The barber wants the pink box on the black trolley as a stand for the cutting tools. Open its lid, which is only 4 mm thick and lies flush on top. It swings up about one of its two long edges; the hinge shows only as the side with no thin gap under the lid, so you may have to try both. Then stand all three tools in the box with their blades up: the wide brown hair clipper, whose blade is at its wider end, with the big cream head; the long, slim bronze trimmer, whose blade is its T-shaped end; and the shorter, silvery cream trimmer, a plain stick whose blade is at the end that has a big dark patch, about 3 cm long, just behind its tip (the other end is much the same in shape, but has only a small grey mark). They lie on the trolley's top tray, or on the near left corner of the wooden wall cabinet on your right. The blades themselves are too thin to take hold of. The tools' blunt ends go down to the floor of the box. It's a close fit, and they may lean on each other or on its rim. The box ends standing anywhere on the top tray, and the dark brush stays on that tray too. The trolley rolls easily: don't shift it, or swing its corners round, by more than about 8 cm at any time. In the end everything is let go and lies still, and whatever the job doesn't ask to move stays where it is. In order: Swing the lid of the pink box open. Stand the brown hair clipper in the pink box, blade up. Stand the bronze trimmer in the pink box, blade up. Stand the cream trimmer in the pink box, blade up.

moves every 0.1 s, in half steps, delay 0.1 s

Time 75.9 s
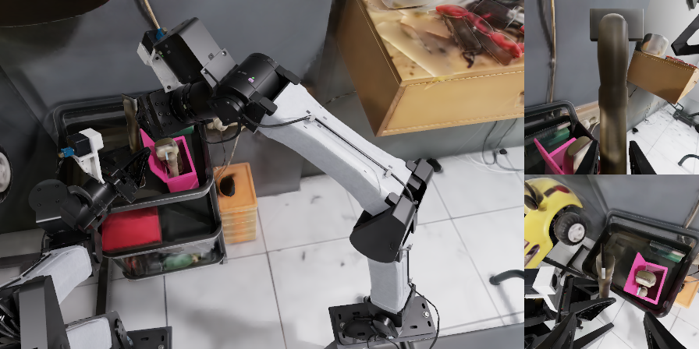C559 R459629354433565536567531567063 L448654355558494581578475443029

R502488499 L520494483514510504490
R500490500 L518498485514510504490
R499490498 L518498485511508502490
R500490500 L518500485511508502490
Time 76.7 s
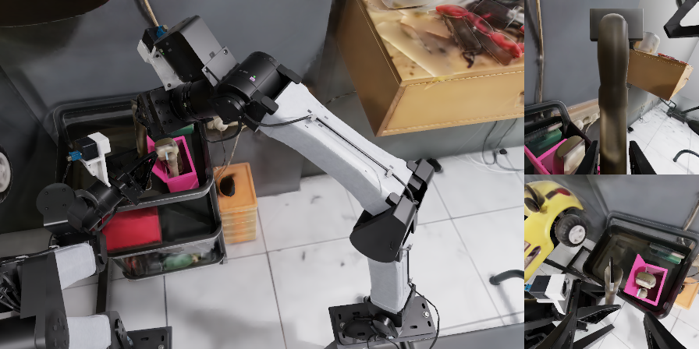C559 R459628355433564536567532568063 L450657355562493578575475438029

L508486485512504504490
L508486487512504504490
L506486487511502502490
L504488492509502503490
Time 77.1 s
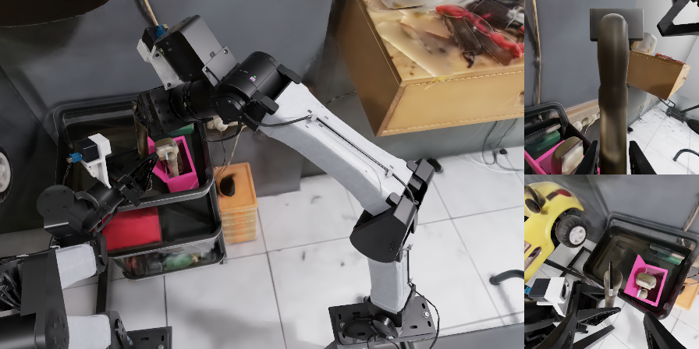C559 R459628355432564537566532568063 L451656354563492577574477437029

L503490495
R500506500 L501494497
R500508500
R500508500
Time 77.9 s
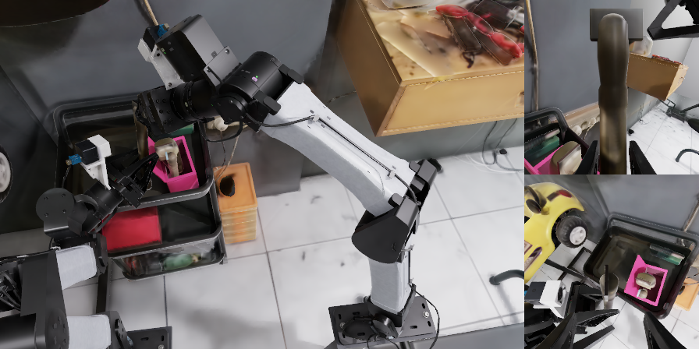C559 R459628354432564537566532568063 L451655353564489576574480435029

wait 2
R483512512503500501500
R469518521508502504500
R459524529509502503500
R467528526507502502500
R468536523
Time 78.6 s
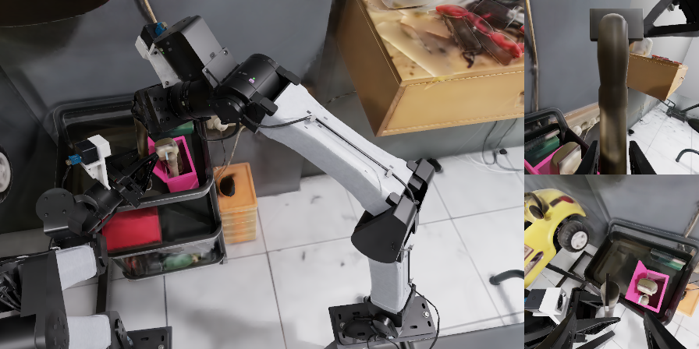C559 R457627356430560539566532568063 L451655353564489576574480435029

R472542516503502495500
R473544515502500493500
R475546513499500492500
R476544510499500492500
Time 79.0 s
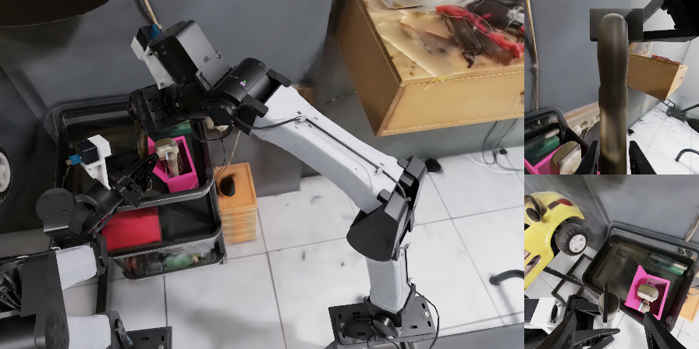C559 R454630358430560540566531568063 L451655353564490576574480435029

R477540508500500494500
R477536506
R479532505
R481534506
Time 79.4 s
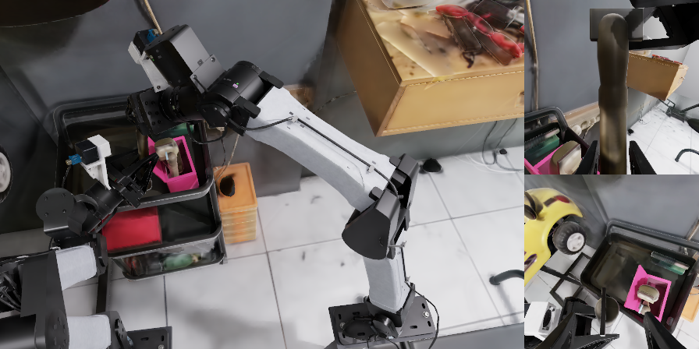C559 R453632359431560540566531568063 L451655353564490576574480436029

R483534506500500494500
R485534505500500494500
R485534505499500492500
R487530504500500494500
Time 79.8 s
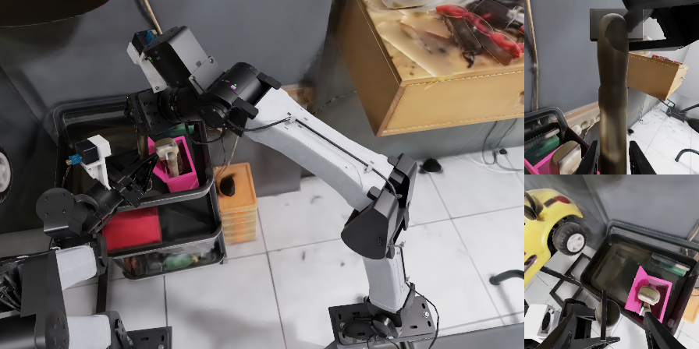C559 R452633359431560540566531568063 L451655353564490576574480435029

R486530503498500494500
R490522501
R494510502499500498460
R498502501500500500460
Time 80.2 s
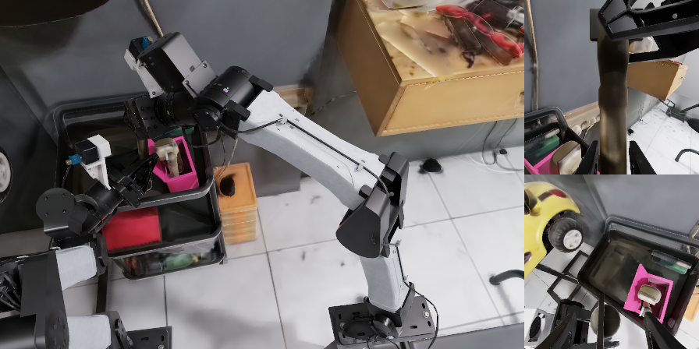C559 R451637359432562539567529568054 L451655353564490576574480435029

R498498501500500500460
R501498504502502499471
R501498504502502499471
R501498504502502499472
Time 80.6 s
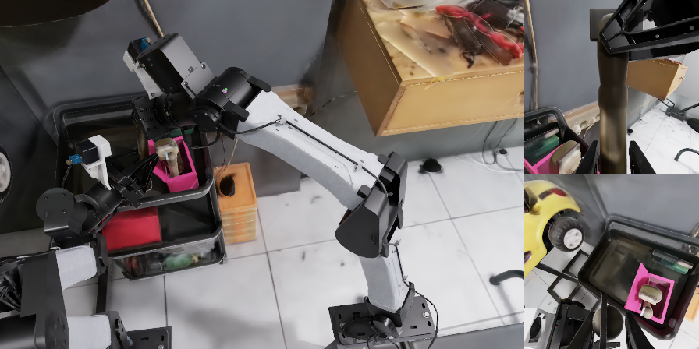C559 R450637359432563539567529569029 L451655353564490576573479435029

R501498504
R501498504
R501498504
R501498504
R501498504
R501498504
R501498504
hold
R501498504
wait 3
R501498504
L500500500500500500529
L500498500500500500529
L500500500500500500525
R497492492497496505490
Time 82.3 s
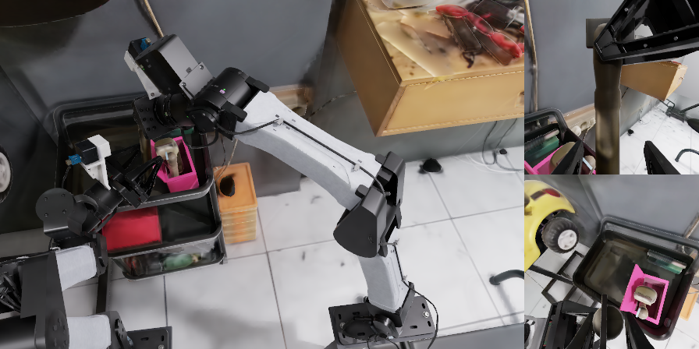C559 R451638361435563542569526567029 L452654352564489576574480435057

R496488487496492506490 L499506503
R496488487496492506490 L499506503
R496488487496494506490 L482518483491498497500
R496488489497494505490 L462530462484498495500
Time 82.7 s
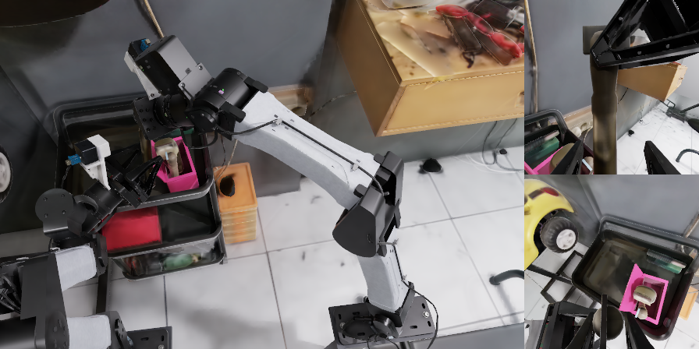C559 R451638361435564542569527567029 L451654352564489576574481435057

R499488490 L464532462483498493500
R501488496 L452524465483488493500
R501488497 L442516471482476491500
R504490499 L444514477484474491500
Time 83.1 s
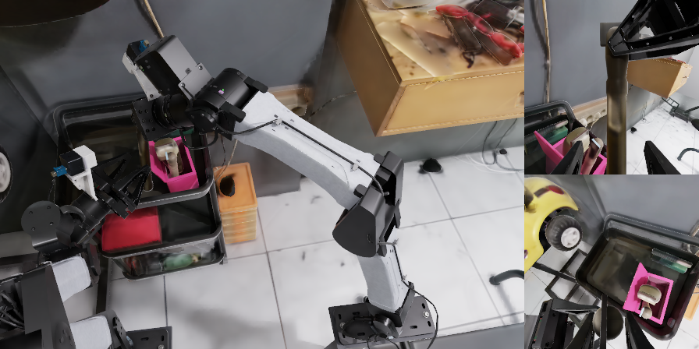C559 R450638360433564539567528568029 L444656347560491580577479440057

R529480511506504500490 L450510483486472490500
R556470523510508499490 L453516493484472489500
R581462534513512496490 L445510493484466491500
R569470530511510496490 L454512496487472492500
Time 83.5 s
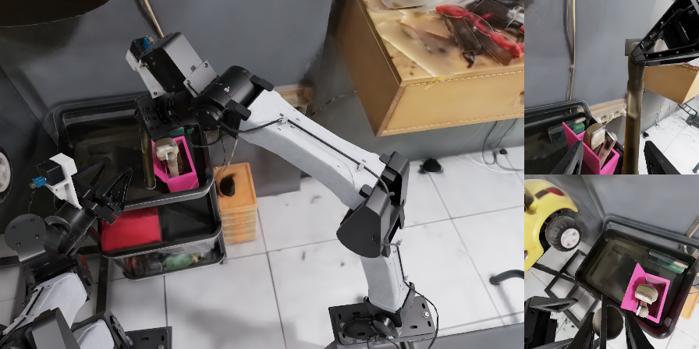C559 R453636361433563541568528568029 L437653344548491587585479451057

R566474533513512494490 L458502495492472494500
R565488535514516491490 L458494493495472497500
R574494545513520489490 L454476488502468499500
R567496541511518490490 L463474489504474501500
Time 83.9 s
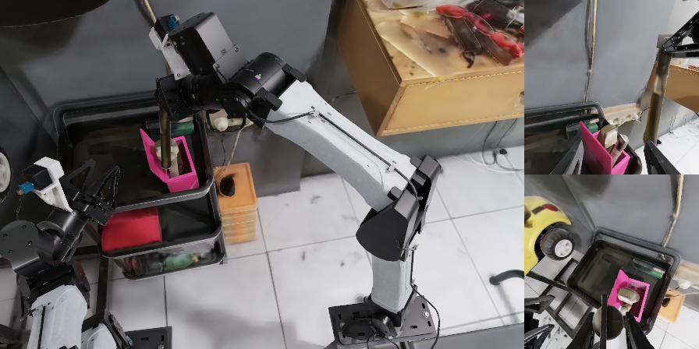C559 R463629365435559548571524566029 L432650342537490592590480462057

R566484552516522492490 L472490499499482498500
R564482559519526494490 L479502505494490496500
R567484566521530495490 L482508508492492496500
R551502582525538494490 L484502508495494497500
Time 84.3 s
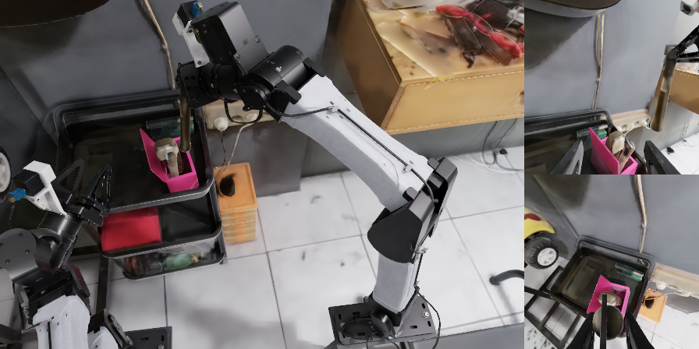C559 R472625372441556558577518561029 L430647340531488594593482467057

R533518592527544491490 L487500506497494497500
R514524580522538490490 L487500504497494497500
R488546572518532490490 L489502504
R465574565511528488490 L492500503
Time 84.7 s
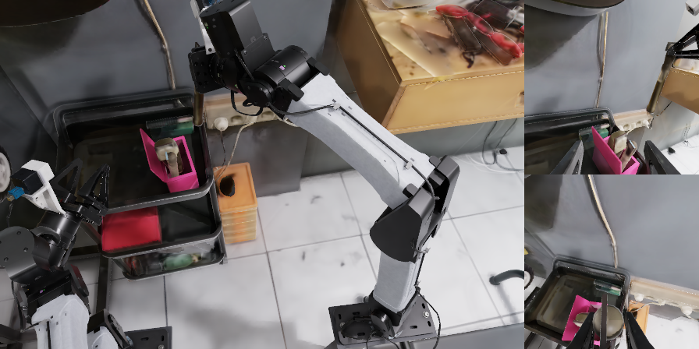C559 R477623383452549573586511549029 L428647340529489595593481469057

R446588560508526487490
R455572543505520490490
R452558533506518492490
R452544527507518496490
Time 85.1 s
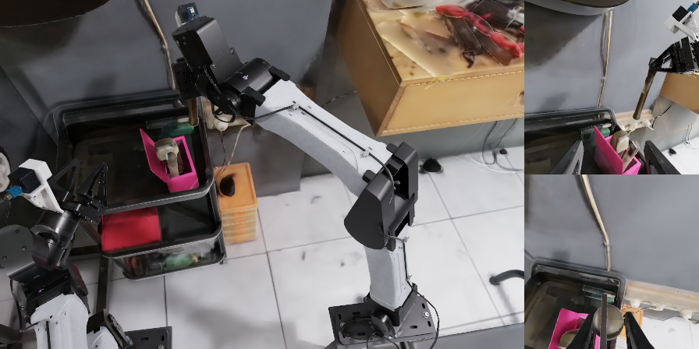C559 R470635389461550577590504543029 L428647341528490596594480471057

R443542525509518497490
R450550521505516496490
R456556513502512493490
R465548510503512495490
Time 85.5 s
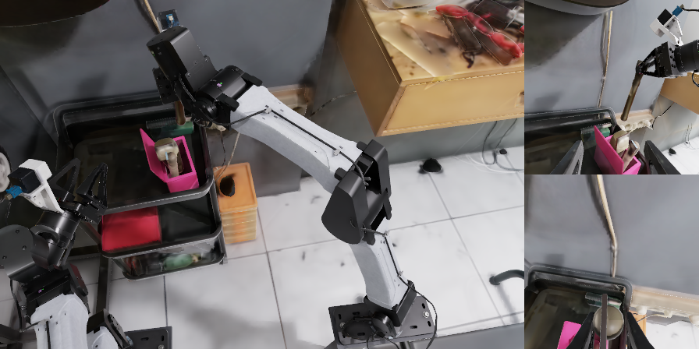C559 R461639391464548580592502539029 L428647341527490596594480471057

R468536506503510497490
R472534503501508497490
R474532505501508497490
R479534505501508496490
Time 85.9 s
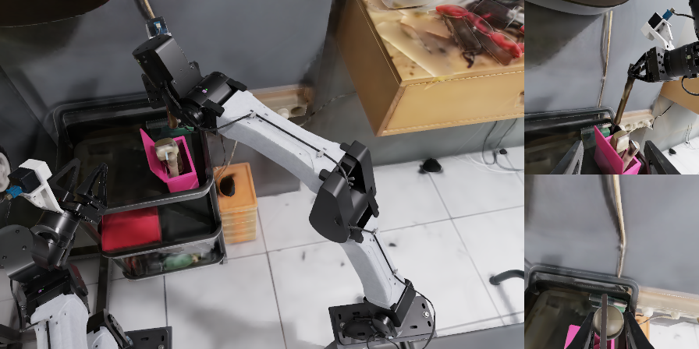C559 R456641391465547581592502539029 L428647341527490596594480471057

R480538504501508496490
R480540504500508494490
R480542503500506494490
R482540504500506494490
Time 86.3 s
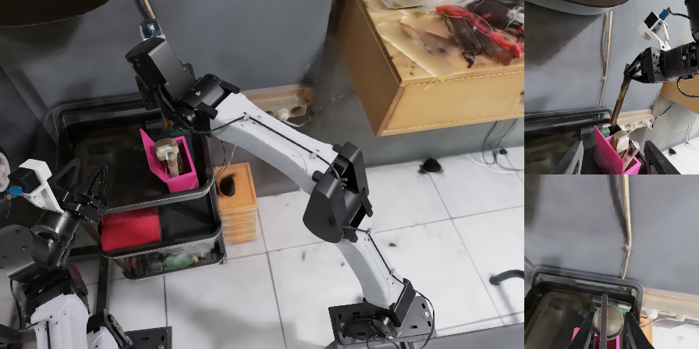C559 R453642391464546581592502539029 L428647341527490596594480471057

R489538504498506494490
R494534506498508494490
R496532506500508494490
R497534505500508494490
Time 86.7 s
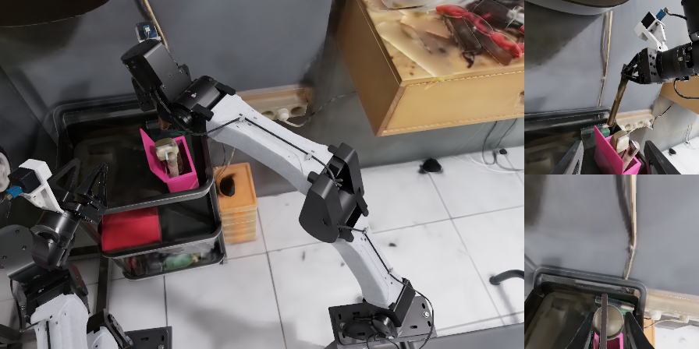C559 R452642391464545581592503539029 L428647341527490596594480471057

R499538504497508492490
R497536503497506492490
R499530503498504494490
R503514501
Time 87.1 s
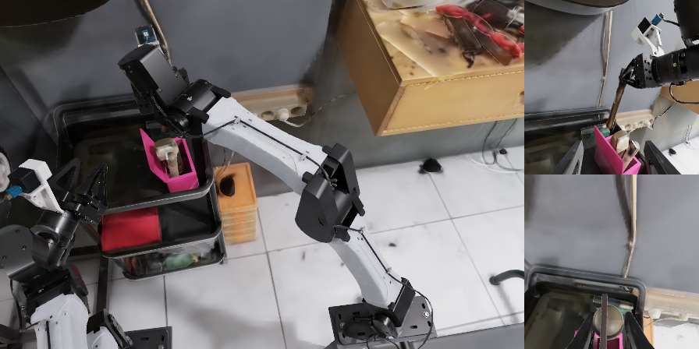C559 R451646391467547582593501537029 L428647341527490596594480471057

R504496501
R504494499
R504494499
R504494499
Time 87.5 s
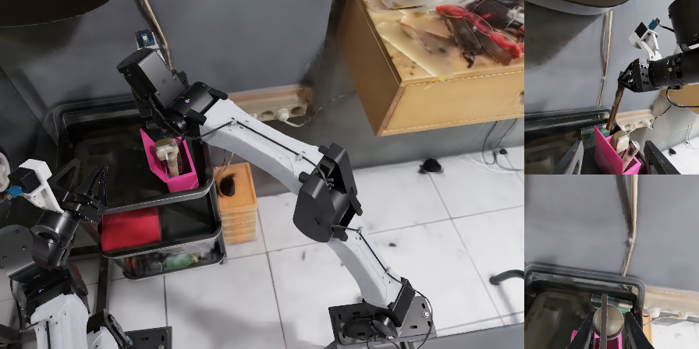C559 R451647392468547582593500536029 L428647341527490596594480471057

R503496497
R501494497
R502496499
R502496499
R502496499
R502496499
R497496486503502501490
R493498473505506503490
R492504469506504504490
R490496470507502508490
R495492485508502512490
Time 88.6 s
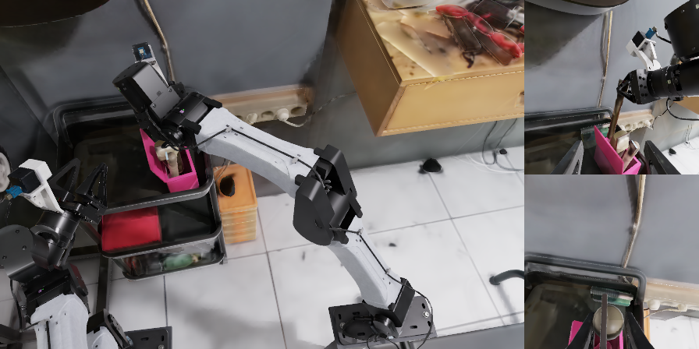C559 R450653387470550582593496536029 L428647341527490596594480471057

R499490498509504514490
R501502502508504512490
R497512505506502511490
R497518505506502511490
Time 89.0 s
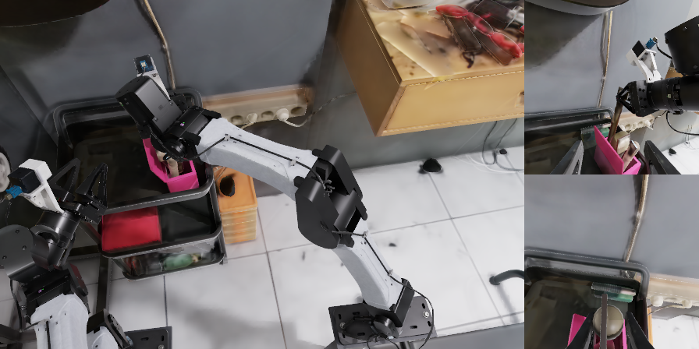C559 R451658386470548582594497535029 L428647341527490596594480471057

R495518504505502509490
R495520504505500509490
R495520504504500507490
R497510503504500507490
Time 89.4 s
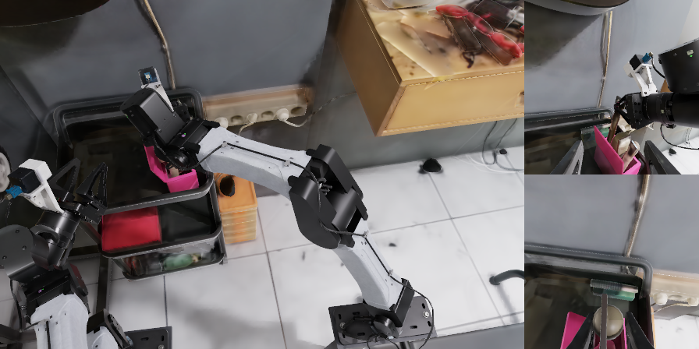C559 R451665386470547583594498535029 L428647341527490596594480471057

R497510503502500506490
R497512503
R497518503
R497522503
